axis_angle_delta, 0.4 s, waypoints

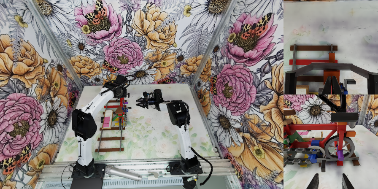R 455 -2 104, 0 99 -11, 100 0 -1, 35. L 483 123 182, 52 2 -86, -1 -100 -3, 3. Camera -98 -26 885, 63 -1 -77, -3 -100 0

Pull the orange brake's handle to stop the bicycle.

right position: 0.0 0.0 0.0; rotation: 0.34 -0.94 0.06 0.1; gripper: 3.5
left position: 0.0 0.0 0.0; rotation: -0.98 -0.18 -0.12 0.1; gripper: 0.1
